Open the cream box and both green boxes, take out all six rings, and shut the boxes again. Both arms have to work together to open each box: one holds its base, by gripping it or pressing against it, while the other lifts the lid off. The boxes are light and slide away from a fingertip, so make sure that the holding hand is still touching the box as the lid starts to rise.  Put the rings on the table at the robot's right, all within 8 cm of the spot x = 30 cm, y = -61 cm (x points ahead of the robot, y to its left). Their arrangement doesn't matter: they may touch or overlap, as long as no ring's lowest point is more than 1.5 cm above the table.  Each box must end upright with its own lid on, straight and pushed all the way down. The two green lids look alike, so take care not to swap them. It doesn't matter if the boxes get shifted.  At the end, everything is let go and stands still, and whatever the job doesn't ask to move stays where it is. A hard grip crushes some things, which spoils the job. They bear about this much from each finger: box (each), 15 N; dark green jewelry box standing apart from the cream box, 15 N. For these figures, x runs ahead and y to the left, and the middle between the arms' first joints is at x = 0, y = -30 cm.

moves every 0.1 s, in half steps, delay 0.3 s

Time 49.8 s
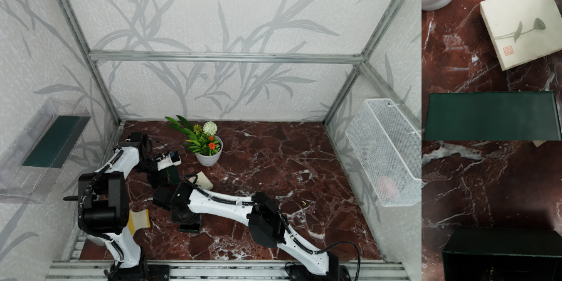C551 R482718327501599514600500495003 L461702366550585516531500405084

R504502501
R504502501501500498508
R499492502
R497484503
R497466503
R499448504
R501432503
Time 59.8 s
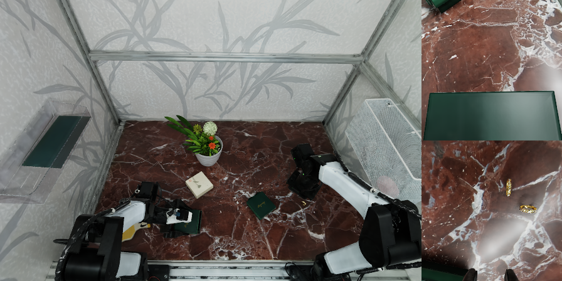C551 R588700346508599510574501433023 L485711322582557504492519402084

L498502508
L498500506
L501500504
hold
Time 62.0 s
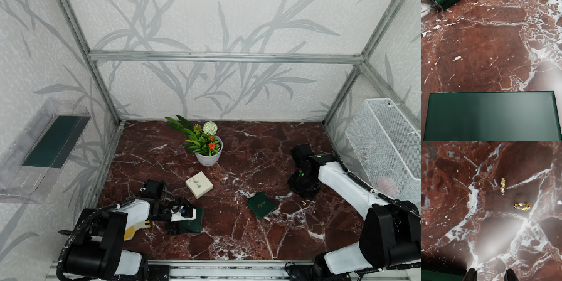C551 R589700346510599510573499431023 L488713325581559504493517402084

L507504517498498506500
L508506513498498506500
L508506513
L508506515499500504500
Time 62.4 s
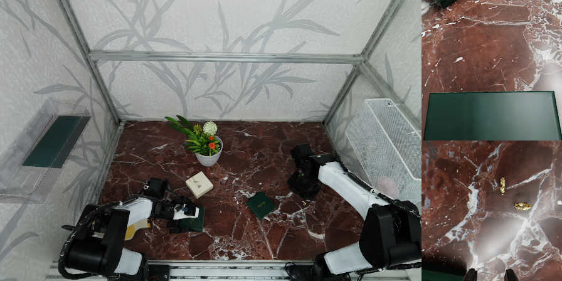C551 R589700346510599510573499431023 L489713326579561503493514401084

L505504516498498506500
L508504515498500506500
L506504513497500510500
L505508512494500513500
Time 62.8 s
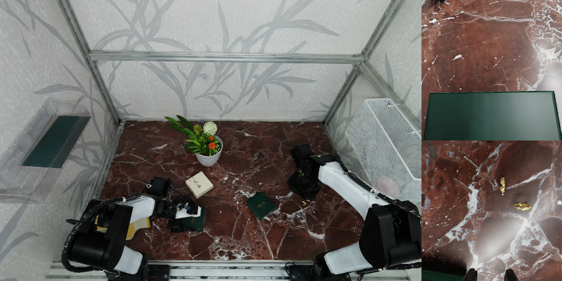C551 R589700346510599510573499431023 L490715327578563501492512401084

L503510509491498516500
L503512505486498517500
L499514502484498518500
L496514499483498520500
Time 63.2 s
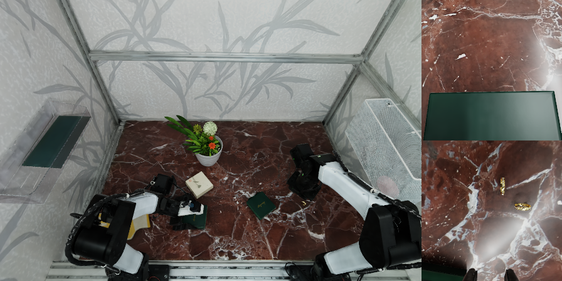C551 R589700346510599510573499431023 L492716329575566500491510401084

L494510498489498515500
L495506496493498510500
L495504496496498505500
L497502497
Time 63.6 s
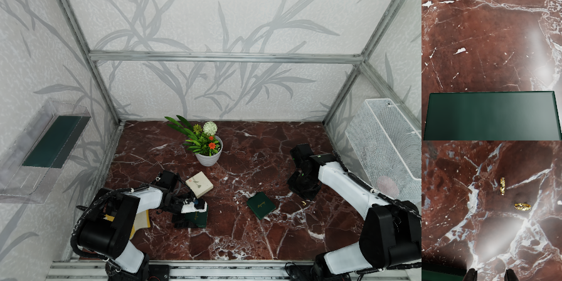C551 R589700346510599510573499431023 L492717330569572496491503400084

hold
hold
R481498500493488510495 L499500497497500501511
R463496503486474519495 L501500498497502501511
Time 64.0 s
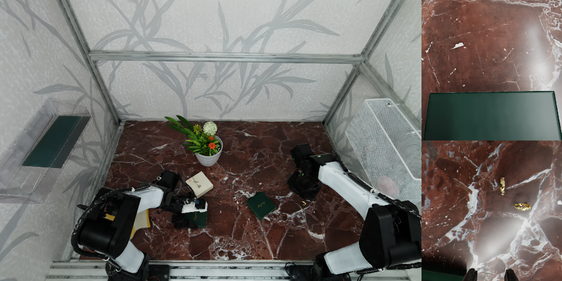C551 R589700346510599510573499431023 L492718330568573495492501400084

R440494510480458529495 L500500500500502500507
R425498510476446536495
R412498514477436547495 L501486504507500498500
R402496517479430554495 L502474507512500495500
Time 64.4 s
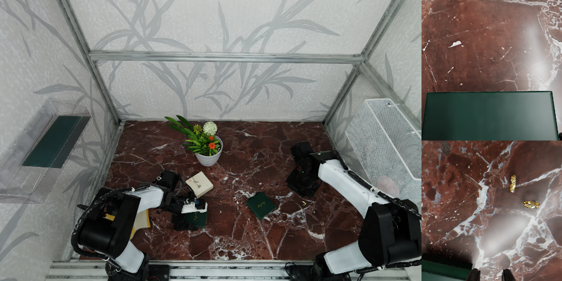C551 R585698349503600508578503438018 L492718329568574494492500400095

R397496522484430558495 L502460507516500495500
R397498522487430559495 L503452505519502493500
R399500520491432560495 L501452498514500496500
R401500521495434561495 L496452492507500498500
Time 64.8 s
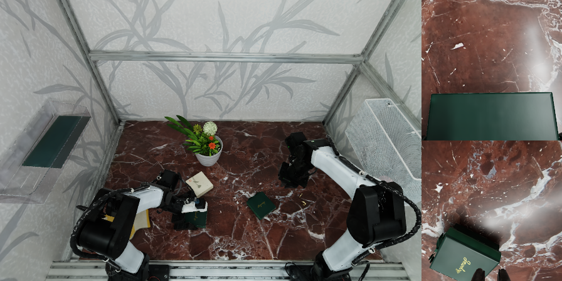C551 R572697355480598498591517463010 L492715330568573497492504400095

R405506522500438565500 L494450511498486506500
R407512523504440566500 L494446532492474512500
R412522518508444566500 L495450568491454516500
R416528519511448564500 L495462589490442518500
